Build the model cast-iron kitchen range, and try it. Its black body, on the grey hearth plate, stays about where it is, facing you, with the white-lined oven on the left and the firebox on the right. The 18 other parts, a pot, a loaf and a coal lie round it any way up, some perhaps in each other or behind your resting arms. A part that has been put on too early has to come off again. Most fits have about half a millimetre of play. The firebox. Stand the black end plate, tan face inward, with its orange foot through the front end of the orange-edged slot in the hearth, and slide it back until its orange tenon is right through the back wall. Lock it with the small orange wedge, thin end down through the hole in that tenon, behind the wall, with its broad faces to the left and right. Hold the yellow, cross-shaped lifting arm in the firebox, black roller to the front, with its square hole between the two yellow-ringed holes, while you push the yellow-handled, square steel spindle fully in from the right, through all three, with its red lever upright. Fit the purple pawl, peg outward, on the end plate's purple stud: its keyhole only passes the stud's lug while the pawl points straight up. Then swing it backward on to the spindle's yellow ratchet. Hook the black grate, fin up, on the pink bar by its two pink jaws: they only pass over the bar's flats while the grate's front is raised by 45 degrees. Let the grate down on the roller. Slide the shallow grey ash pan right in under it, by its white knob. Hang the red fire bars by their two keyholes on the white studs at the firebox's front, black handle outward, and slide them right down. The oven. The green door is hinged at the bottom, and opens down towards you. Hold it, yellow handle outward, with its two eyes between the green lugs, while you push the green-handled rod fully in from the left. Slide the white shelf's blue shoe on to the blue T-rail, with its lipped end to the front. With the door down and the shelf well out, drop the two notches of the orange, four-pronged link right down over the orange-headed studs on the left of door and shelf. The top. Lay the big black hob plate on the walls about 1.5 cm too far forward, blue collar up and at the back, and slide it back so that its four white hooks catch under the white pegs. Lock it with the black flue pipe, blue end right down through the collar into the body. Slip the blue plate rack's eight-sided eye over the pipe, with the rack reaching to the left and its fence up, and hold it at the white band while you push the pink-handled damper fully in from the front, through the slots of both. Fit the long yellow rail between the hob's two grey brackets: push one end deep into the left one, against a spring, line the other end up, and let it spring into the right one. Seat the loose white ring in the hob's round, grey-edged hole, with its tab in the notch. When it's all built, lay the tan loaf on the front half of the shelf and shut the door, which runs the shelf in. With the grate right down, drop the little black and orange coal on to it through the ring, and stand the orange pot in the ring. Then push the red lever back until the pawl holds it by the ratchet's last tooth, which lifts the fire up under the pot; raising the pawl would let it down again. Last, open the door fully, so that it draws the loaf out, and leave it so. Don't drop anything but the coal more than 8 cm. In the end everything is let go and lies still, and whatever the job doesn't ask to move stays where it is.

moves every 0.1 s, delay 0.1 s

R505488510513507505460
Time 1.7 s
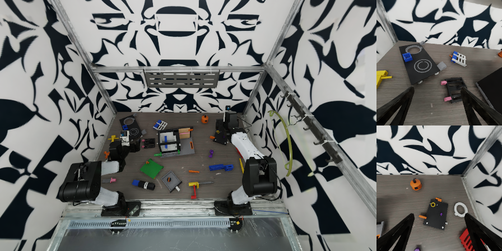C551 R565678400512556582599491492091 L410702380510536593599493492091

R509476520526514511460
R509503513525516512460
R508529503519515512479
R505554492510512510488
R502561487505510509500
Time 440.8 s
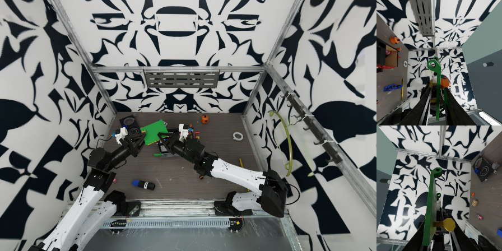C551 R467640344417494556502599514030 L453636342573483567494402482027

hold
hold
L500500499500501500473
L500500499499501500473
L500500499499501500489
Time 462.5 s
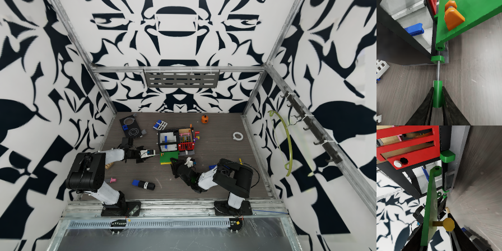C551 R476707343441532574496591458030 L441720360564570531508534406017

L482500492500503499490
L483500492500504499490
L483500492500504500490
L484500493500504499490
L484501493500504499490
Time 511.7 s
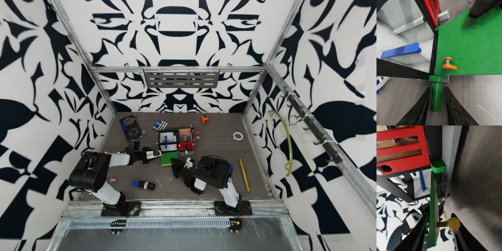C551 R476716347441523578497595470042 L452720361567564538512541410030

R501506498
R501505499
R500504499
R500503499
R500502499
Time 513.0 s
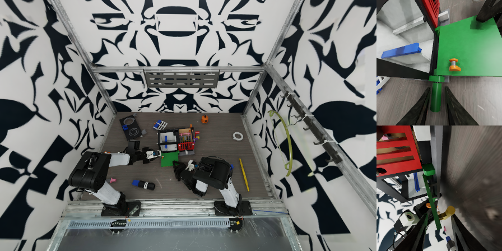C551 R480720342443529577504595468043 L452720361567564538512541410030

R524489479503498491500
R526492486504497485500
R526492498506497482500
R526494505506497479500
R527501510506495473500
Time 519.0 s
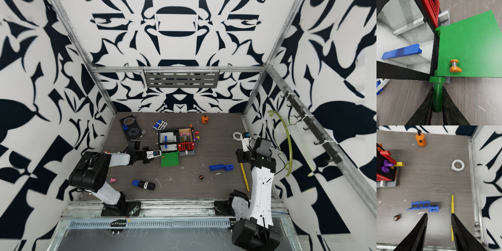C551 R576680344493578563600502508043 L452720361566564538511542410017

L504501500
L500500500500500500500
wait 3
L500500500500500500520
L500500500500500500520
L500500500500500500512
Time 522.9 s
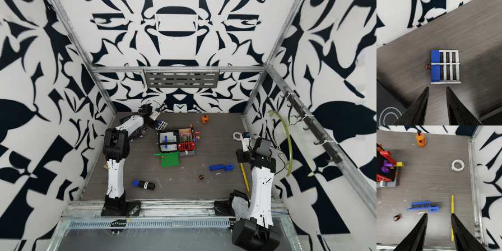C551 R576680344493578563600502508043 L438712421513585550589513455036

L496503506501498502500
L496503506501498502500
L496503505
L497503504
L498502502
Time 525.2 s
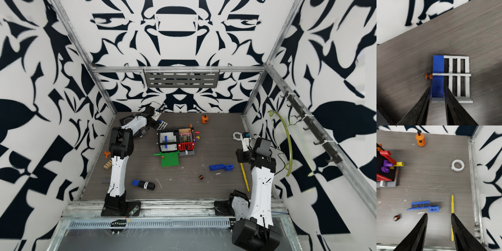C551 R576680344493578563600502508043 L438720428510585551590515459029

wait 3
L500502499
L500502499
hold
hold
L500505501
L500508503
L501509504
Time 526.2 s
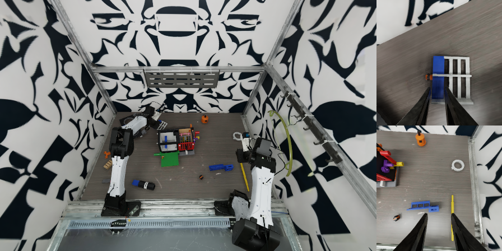C551 R576680344493578563600502508043 L438721428510585551590515459029

L500507505
L499505506
L498503507
L498502507
L498501505
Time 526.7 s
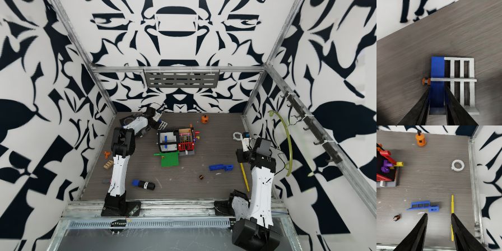C551 R576680344493578563600502508043 L438725430510586551590514459029

L498500503
L497498502
L497498501
L497498501
L497498501
L497498501
L498498501
L498499500
L500498500
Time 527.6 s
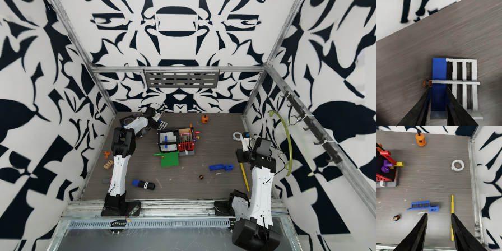C551 R576680344493578563600502508043 L438725431509585551590515459029

hold
hold
L502498500
L504497500
L504497500
L504497500
L504497501
L504497500
L504498500
L502500499
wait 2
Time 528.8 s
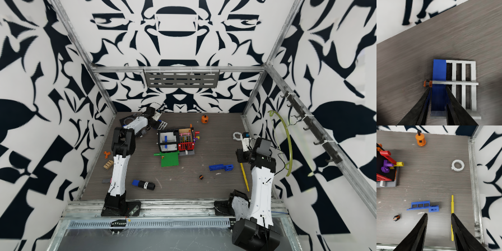C551 R576680344493578563600502508043 L438724431510585552590515459029

L501501498
L500502498
L500502499
L500502499
L500502499
L500501499
hold
L500501499500500501471
L500501499500500501471
L500501500500500501476
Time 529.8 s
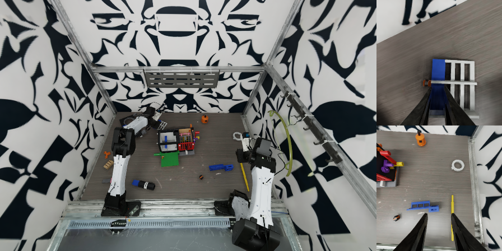C551 R576680344493578563600502508043 L438724431510585551590515459025

L501501499500500500476
L501501499500500500476
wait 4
R489483517508489499500 L500492494498499500490
R478466533517478497500 L498483489495498500490
R458463546523466497500 L504460485497496499490
R444467551526459497500 L509438482500495497490
R430482544525454499500 L515419478505495496490
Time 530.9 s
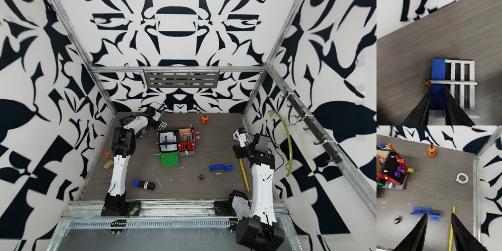C551 R569674352482570569596498528043 L438724428509588548591513460025

R425491536525453501500 L519403478510495494490
R421499522524453503500 L519402476512495493490
R419505512524452504500 L517411473512495492490
R419506500525452505500 L514427469509494492490
R420507491527452507500 L512439466507493493490
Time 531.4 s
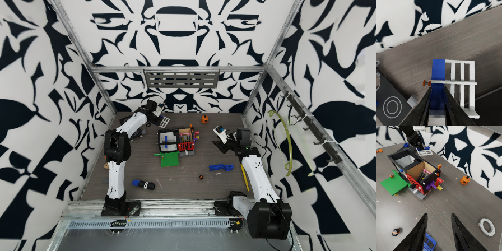C551 R539676363441554560565488575043 L447697417512584553592511462025

R426511480526453509500 L512442462507491491490
R431514473525453511500 L513440458507490490490
R444523469518460511500 L515437449508489488490
R454532468513466510500 L519435439508489485490
R471538470503477507500 L518442432508488483490
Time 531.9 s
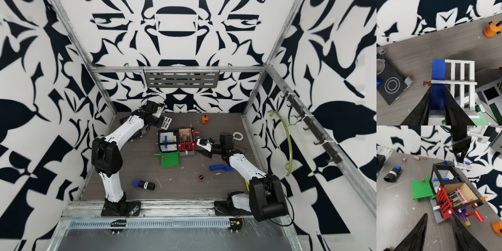C551 R512688356411537527519475595043 L455681400515581557595505468025

R484540475496485503500 L514449430507485482490
R493524484497491502500 L510465430505482482490
R496510490499494502500 L509478430502481482490
R497501493501496503500 L508497434499481484490
R498500493500496502500 L507509439498481486490
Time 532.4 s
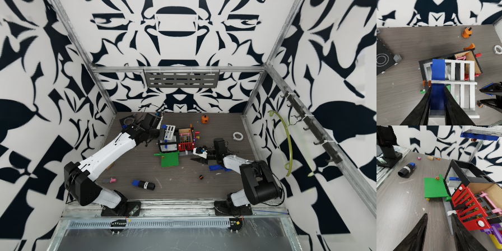C551 R507699350407535514506478597043 L464671368522576560597488479025

R499502492499497502500 L506520452497482490490
R499502492498497502500 L505526462496482493490
R499502493498497501500 L503527475497483497490
R499501495 L502527482498484499490
R500501498 L500526489500485501490
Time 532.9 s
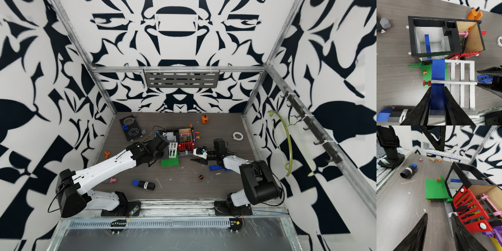C551 R506699348407534512504477597043 L469684346519582555598483492025

R500502499 L500529494500486503490
R500502499 L499527499501488504490
L500523503501489504490
L499518507503491504490
L499516508503492504490
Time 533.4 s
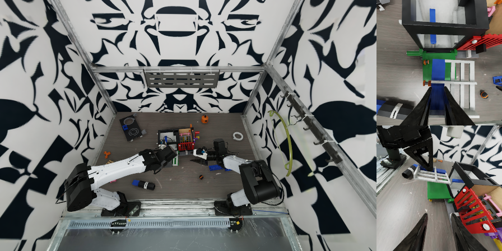C551 R506700348406534510503478598043 L470699341507586550600490502025

L497514510503493503490
L496513512503494503490
L496510514503495503490
L495508515503496503490
L495504517504497502490
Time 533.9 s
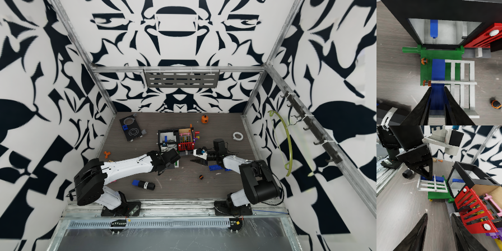C551 R506700347406534510503479598043 L471707342501587549600496506025

L493500519504498502490
L490498523504497502490
R500499502 L488497524503495502490
R500499502 L490496520503496502490
L495493515503497501490
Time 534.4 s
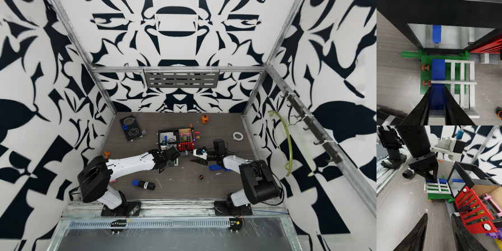C551 R506700347406534510503479598043 L469709346498587549600497508025

L499490512504498500490
L499490511504498500490
L499490511504498500490
L499490511504498500490
L499491511504498500490
L498493508503499501490
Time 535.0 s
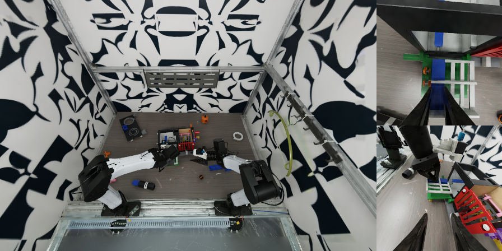C551 R506699348406534510503478598043 L468709348498587549599497510025

L498497504
hold
hold
hold
hold
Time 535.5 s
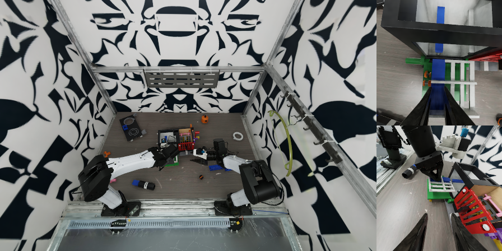C551 R506699348406534510503478598043 L468707350497586552599498510025

L501500502
L501500504500501499490
L500500506
L500500507
L500500507
L501500507
L502499507499500498490
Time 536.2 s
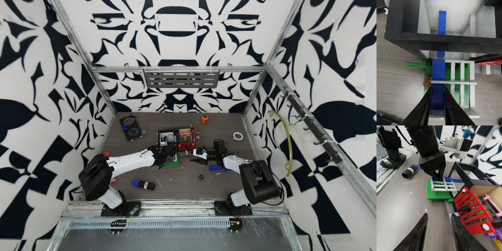C551 R506700348406534510503478598043 L466707352496585552599499510025

L503499507
L504500505
L503500505
L503499505
L503499505501499497490
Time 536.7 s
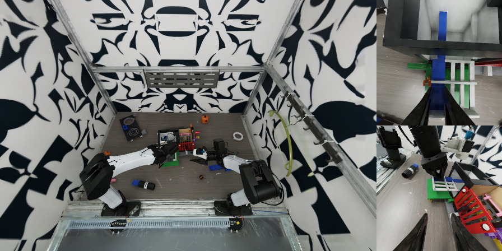C551 R506700348406534510503478598043 L466708353495586550600500510025

L504499505501499497490
L503499505501499497490
L503498505501499497490
L503498505502499498490
L503497505
L503497505502499498490
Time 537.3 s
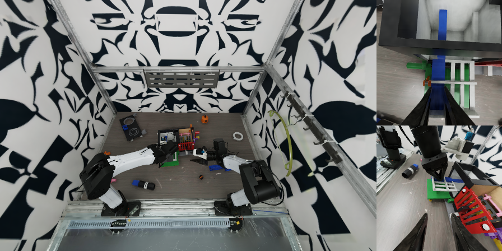C551 R506700348406534510503478598043 L466708353496587549600499510025

L503497506
L503497506
L503497506
L502497506503499498490
L502496505503499498490
L502496505503499498490
L502496505503499498490
L502496505503499498490
L502496505503499498490
L502496508503499498490
L502495511504500498490
L503494514505500498490
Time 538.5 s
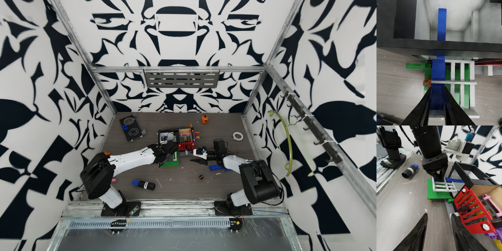C551 R506700348406534510503478598043 L466708353496587549600499509025

L503494514505499498490
L500500500500500500490
hold
L500500499
hold
L499500497
L499500497
L499500496
L499500495
L499500494
L498500493
L498500492
L498500491
L498500490
L498500490
L499500487
L500500484500500500490
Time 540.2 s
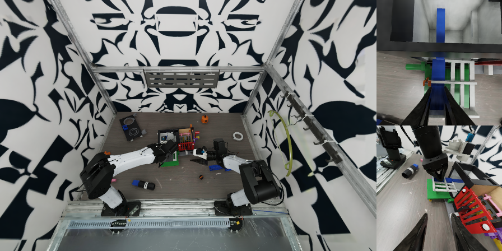C551 R506700348406534510503478598043 L466708353497587548600499507025

L500500483
L499500481
L499500478
L499500479
L499500479
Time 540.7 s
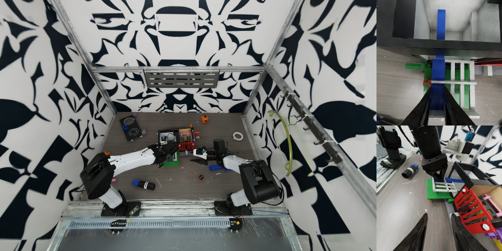C551 R506700348406534510503478598043 L467708353497586550600499509025

L496502480497502501490
L494504480496503503490
L494505479495503503490
L494505479495503503490
L494505481495503503490
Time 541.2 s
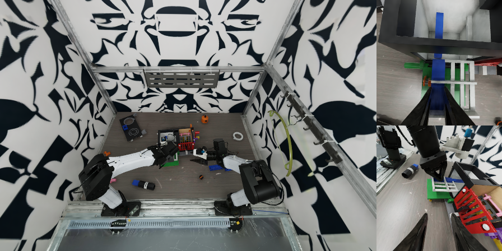C551 R506700348406534510503478598043 L468707352498585552599496509025

L493505486495502503490
L494506490495501503490
L496505493496500502490
L499503496
L500503497
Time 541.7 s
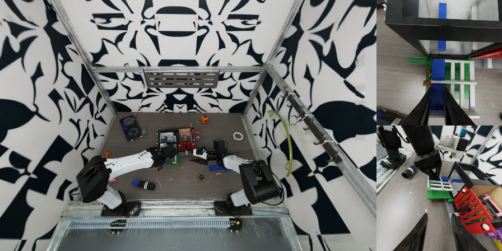C551 R506700348406534510503478598043 L466708348497587550600499508025

L501502499
hold
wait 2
L503498504502499499490
L505497507504498499490
L505496508504498499490
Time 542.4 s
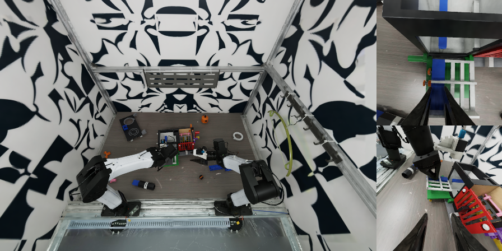C551 R506700348406534510503478598043 L466708348497587548600499508025

L506495510504498499490
L507494511505498499490
L506494514504498499490
L504494517504498499490
L503494518504498499490
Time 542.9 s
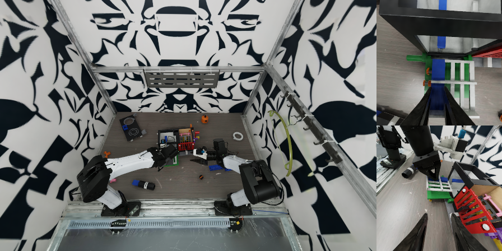C551 R506700348406534510503478598043 L467708348497587549600498509025

L502495516504499500490
L501496514504499500490
L502495513504499500490
L502495512503499500490
L502496512503499500490
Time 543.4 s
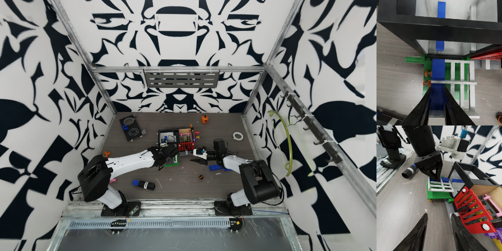C551 R506700348406534510503478598043 L467708349498587549600497510025

L502496512503499500490
L501496510503500500490
L500496507
L500497504
L500498503
